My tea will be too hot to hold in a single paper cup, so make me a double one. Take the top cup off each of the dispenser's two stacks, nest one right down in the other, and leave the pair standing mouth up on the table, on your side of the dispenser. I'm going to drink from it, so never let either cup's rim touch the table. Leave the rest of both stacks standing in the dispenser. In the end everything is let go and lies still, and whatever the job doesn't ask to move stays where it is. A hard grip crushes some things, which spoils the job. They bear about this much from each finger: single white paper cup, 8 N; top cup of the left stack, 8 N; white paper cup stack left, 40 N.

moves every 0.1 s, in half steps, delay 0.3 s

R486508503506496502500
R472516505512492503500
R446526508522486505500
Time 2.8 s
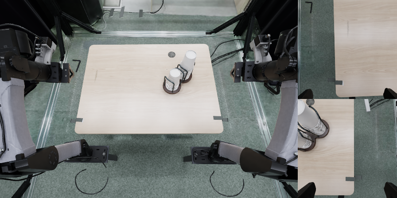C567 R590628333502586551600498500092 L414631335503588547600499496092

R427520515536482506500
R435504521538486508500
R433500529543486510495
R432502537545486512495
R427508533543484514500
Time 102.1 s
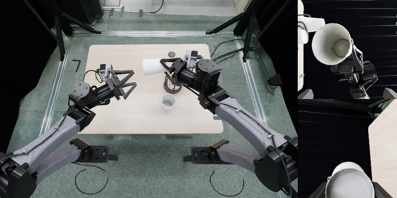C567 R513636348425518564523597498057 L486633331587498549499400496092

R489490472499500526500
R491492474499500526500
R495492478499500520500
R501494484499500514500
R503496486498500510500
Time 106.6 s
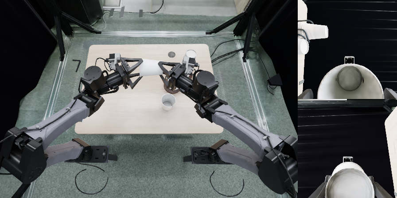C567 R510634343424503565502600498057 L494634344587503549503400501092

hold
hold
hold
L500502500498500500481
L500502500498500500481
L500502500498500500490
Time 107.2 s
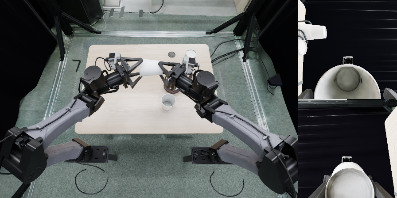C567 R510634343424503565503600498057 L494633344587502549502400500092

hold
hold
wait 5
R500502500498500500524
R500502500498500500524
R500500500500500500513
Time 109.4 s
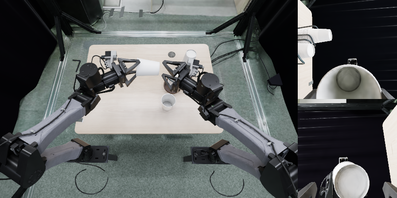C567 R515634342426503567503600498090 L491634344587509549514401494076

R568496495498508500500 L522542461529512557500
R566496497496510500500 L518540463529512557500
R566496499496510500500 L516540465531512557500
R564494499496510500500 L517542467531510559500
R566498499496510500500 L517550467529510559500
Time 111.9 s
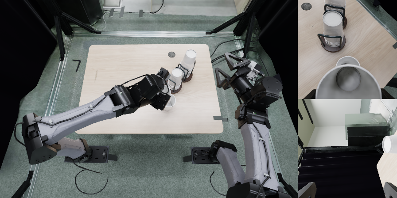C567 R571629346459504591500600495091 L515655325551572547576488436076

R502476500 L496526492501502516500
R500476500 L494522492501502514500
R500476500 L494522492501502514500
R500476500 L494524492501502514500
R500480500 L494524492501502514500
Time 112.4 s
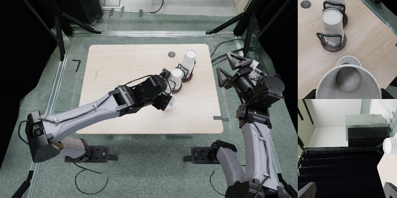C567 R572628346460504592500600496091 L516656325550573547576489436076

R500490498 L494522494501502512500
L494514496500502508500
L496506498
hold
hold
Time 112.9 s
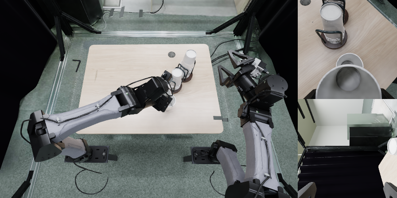C567 R572625346459502591500600498091 L516659324546576546575494435076

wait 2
L512506509
L527512517498500502500
L541520524
L545524530498500504500
L535540524496500508500
L527552521494498510500
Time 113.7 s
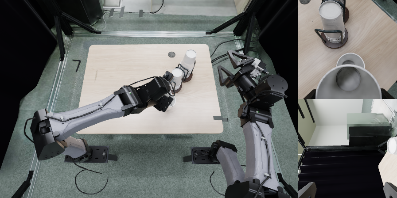C567 R572625346458503591500600497091 L519661326544577546575495434076

L517566513493498512500
L513572511493498514500
L511568512493498512500
L511558512494498510500
L508536510496498506500
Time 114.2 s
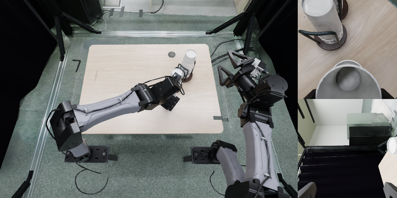C567 R572625346458503591500600497091 L524672329538582542575499434076

L506526508
L502522508
L496528502
L492534500
L486538499
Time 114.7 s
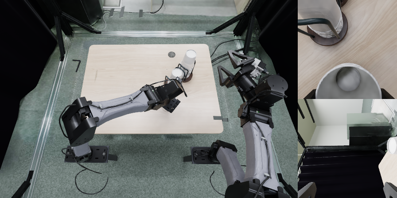C567 R572625346458503591500600497091 L525682329532586539575502434076

L482536495
L478536491
L473538489496498504500
L469544485494498506500
L469546485494500506500
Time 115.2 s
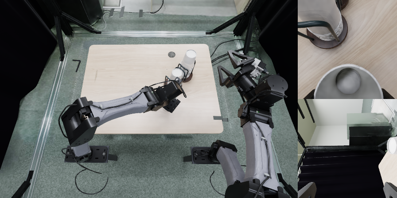C567 R572625346458503591500600497091 L525683330535584542576501435076

L471544485492500508500
L471544487492498510500
L471544487490498510500
L471544487490498510500
L471544487491498512500
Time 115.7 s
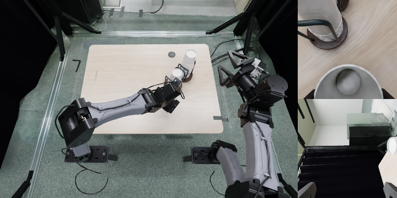C567 R572625346458503591500600497091 L525683330537582543576500435076

L471544487491498512500
L471544487490498510500
L471542487490500510500
L471542487491500512500
L473542485491500512500
L473542485491500512500
L486522493491500512500
L498502498491498512500
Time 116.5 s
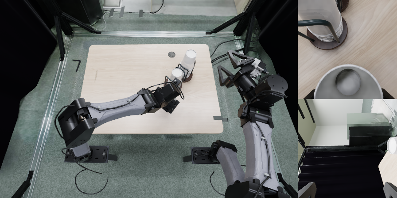C567 R572625346458503591500600497091 L525683330538582544576500435076

L500500498491500512517
L498502498492500510517
L494502496494500506510
hold
L504494502
L506492504
L504478502
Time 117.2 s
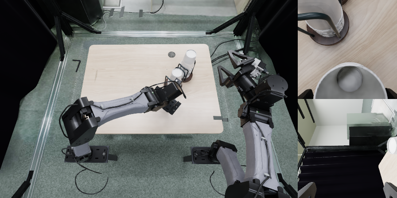C567 R572625346458503591500600497091 L524684329532586540576503435092

L502468498
L498446492
L491426486
L487400483
L481380479
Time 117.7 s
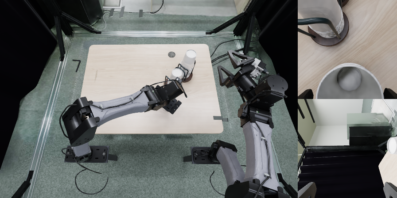C567 R572625346458503591500600497091 L525682330532586540576503435092

L479376477
L477382475
L477418477
L479450481
L481472483
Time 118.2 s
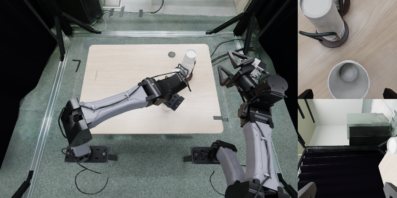C567 R572625346458503591500600497091 L524665329532586540575503434092

L487472487
L494470490502498492500
L496468490502498492500
L496470492502498492500
L496478494502498494500
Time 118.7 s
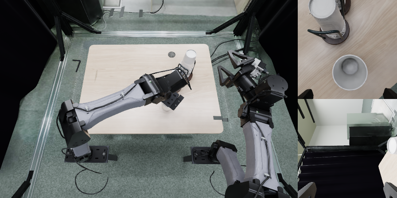C567 R572625346458503591500600497091 L522662327530587539575504434092

L498490498
hold
L500510500
L500510500
L500510500
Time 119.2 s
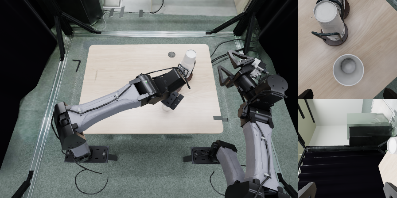C567 R572625346458503591500600497091 L522657326533585540576502435092

L500510500
L500508502
L500508502
L502504502
L502504502
L502504502
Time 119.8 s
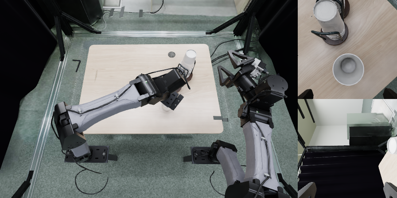C567 R572625346458503591500600497091 L522658326533586540576502435092

L502504502
L502504502
L502502502
L502504502
L502504502
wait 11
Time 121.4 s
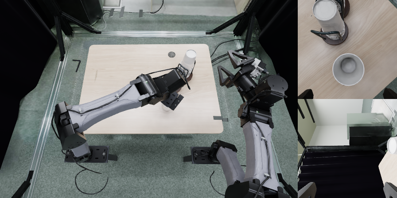C567 R572625346458503591500600497091 L522658326532586540576502435092

done
